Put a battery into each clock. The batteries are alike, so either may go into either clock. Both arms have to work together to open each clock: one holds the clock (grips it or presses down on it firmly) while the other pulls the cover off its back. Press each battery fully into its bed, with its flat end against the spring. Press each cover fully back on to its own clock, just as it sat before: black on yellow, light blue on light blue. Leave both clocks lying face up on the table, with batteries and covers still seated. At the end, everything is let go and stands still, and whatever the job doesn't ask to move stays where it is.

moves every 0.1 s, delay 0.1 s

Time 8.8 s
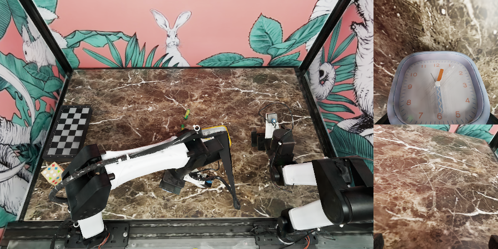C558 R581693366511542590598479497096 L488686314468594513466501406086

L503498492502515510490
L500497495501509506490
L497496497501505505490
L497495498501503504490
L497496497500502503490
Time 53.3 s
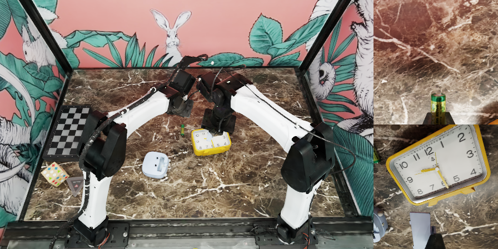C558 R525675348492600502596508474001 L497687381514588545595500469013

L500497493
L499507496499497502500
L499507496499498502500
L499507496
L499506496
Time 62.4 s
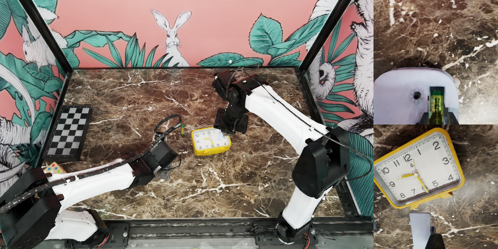C558 R535675348491600503596509474001 L478699329509588547598500480019

L499478494497504502500
L502475492494515502508
L502476489491527504508
L500486487488543509505
L498494488487554513500
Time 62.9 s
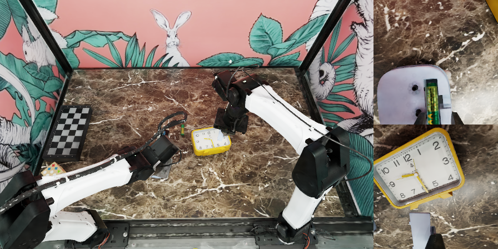C558 R535675348491600503596509474001 L479692328512591540594503466026

L496499488487562515500
L496503487486567517500
L494504488485569518500
L493502489484571518500
L494501494486567517500
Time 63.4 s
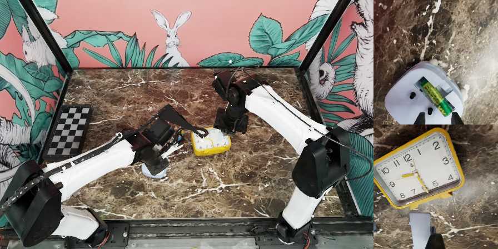C558 R535675348491600503596509474001 L478692328512598517549509413026

L495500497488563516500
L498500497491549511500
L500500497493536508500
L498499495495522504500
L496498495495513503500
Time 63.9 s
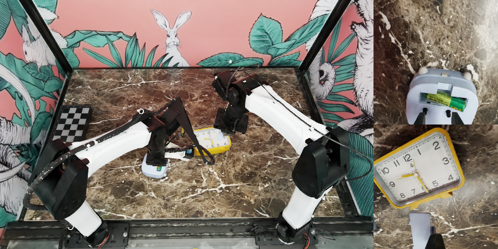C558 R535675348491600503596509474001 L479692331501600504489504401026

L496498493496507501500
L497498494496504501500
L497499494496502500500
L497499494497502500500
L499499495497501500500
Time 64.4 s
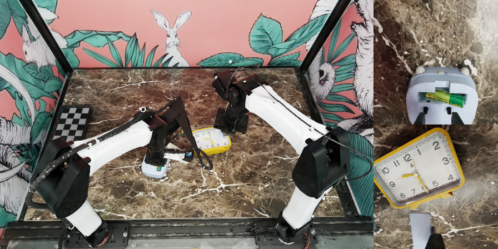C558 R535675348491600503596509474001 L479692330499600502481502402026

L500499496
L501499497
hold
hold
hold
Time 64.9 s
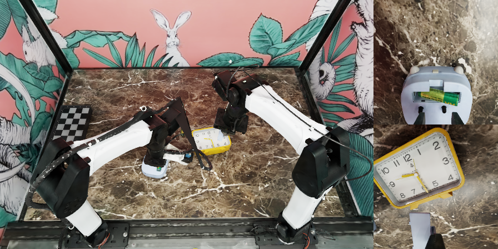C558 R535675348491600503596509474001 L478692329499600500480500402026

hold
hold
hold
L500503504501499499521
L500507506502499499521
L500514506502499499531
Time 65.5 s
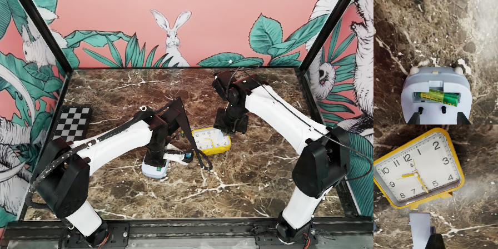C558 R535675348491600503596509474001 L479692329500600500480500402042

L499521505501499500521
L496522502500499501510
L496519500
L496512500
L497508501
